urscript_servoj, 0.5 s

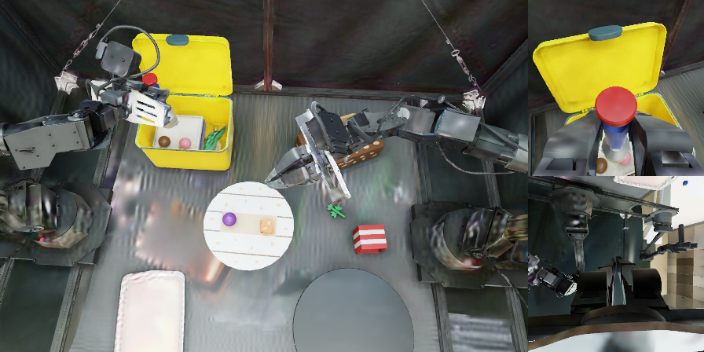R joints -22 -16 24 68 45 -82, 22 -25 326, -37 85 -37, -91 -41 -1, 0. L joints 18 -27 39 -124 -55 102, 234 216 263, 78 -27 -56, -32 -95 1, 22. Camera -189 -24 871, 37 2 -93, 6 -100 0
servoj([-0.3800, -0.2750, 0.4119, 1.1872, 0.7879, -1.4278]) # right
rq_move(255) # right
servoj([0.3182, -0.4757, 0.6775, -2.1683, -0.9518, 1.7759]) # left
rq_move(172) # left

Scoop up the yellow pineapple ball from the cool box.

rq_move(253) # right
servoj([0.0837, -0.4292, 0.6126, -2.1458, -1.0210, 1.7142]) # left
rq_move(229) # left
